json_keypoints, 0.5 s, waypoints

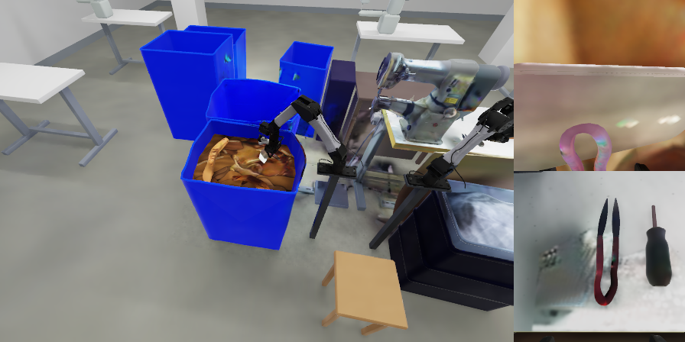R 307 -561 103, 63 2 -78, 0 -100 -2, 59. L 178 611 -107, 2 4 -100, 91 -42 0, 50. Camera -918 494 951, 65 13 -74, 19 -98 -1
{"right": {"points": [231.0, -562.4, 195.9, 306.6, -521.2, 103.5, 306.5, -599.9, 101.9]}, "left": {"points": [175.0, 605.4, 13.1, 209.5, 595.9, -106.7, 146.0, 625.2, -106.9]}}

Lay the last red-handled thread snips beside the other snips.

{"right": {"points": [230.9, -562.4, 195.9, 306.5, -520.5, 103.6, 306.5, -600.1, 101.9]}, "left": {"points": [174.8, 605.4, 11.4, 203.1, 599.0, -108.4, 152.3, 622.5, -108.6]}}
